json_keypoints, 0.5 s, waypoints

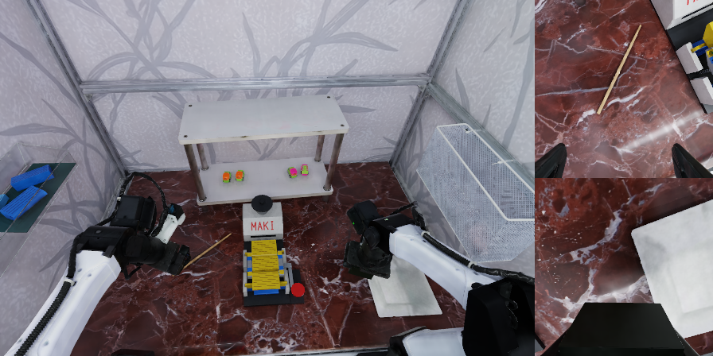R 230 -265 89, 14 -7 -99, -36 -93 1, 64. L 252 248 183, 41 -19 -89, -42 -91 1, 87. Camera -116 22 828, 70 -4 -72, -6 -100 0
{"right": {"points": [213.7, -256.3, 207.5, 245.6, -225.6, 88.4, 215.2, -303.6, 89.5]}, "left": {"points": [203.8, 271.1, 290.6, 229.9, 199.1, 183.8, 275.1, 296.4, 183.1]}}

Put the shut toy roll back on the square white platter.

{"right": {"points": [194.0, -379.9, 183.3, 229.0, -357.9, 64.8, 193.8, -422.3, 65.2]}, "left": {"points": [204.1, 271.0, 290.8, 229.9, 198.8, 183.9, 275.4, 296.6, 183.3]}}
